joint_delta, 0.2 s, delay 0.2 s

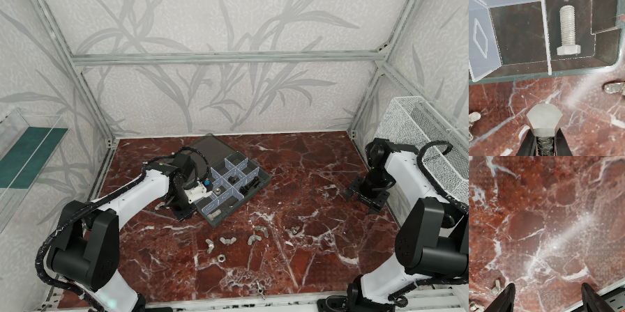R joints -15 91 75 -74 0 30, 266 -373 123, -1 1 -100, -70 -72 0, 59. L joints -22 94 67 -55 5 33, 289 175 78, 8 -12 -99, -82 -58 0, 15. Camera -120 36 816, 67 -3 -74, -5 -100 0

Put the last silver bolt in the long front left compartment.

R500500500500500500501 L434585678376479412485
